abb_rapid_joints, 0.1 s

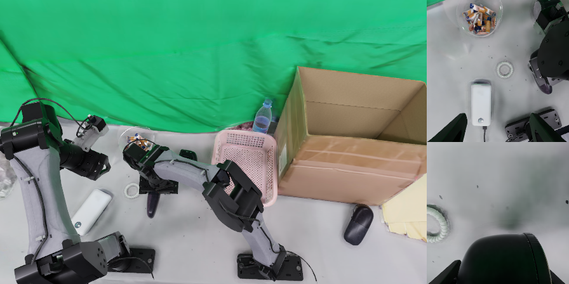R joints 59 119 94 -56 3 54, 224 140 61, 11 11 -99, 9 -99 -10, 76. L joints 27 69 84 -90 17 46, 207 284 259, 33 -14 -93, -36 -93 1, 70. Camera -109 -40 877, 55 0 -84, 4 -100 2
T_ROB_R: MoveAbsJ [59.1,118.9,93.9,-55.6,3.0,54.1], vmax, fine, tool0;
T_ROB_R: g_MoveTo 76.5;
T_ROB_L: MoveAbsJ [26.5,69.1,84.1,-90.1,16.7,46.2], vmax, fine, tool0;
T_ROB_L: g_MoveTo 69.9;

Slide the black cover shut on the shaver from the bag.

T_ROB_R: MoveAbsJ [59.0,121.9,92.4,-56.8,4.0,54.4], vmax, fine, tool0;
T_ROB_R: g_MoveTo 35.9;
T_ROB_L: g_MoveTo 69.6;
